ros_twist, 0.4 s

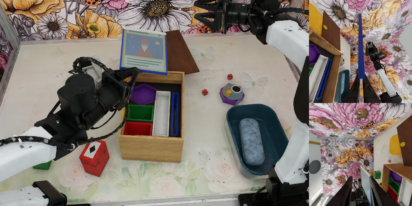R 459 -123 335, 41 90 -13, -1 -13 -99, 38. L 269 66 289, 77 -64 -5, -9 -19 98, 7. Camera -240 47 813, 61 -4 -79, -6 -100 0

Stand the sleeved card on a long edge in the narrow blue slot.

right_twist: {linear: {x: -0.136, y: 0.013, z: 0.051}, angular: {x: -0.15, y: 0.03, z: -0.05}}
right_gripper: {position: 0.039}
left_twist: {linear: {x: -0.038, y: -0.030, z: -0.004}, angular: {x: -0.44, y: 0.16, z: -0.06}}
left_gripper: {position: 0.000}
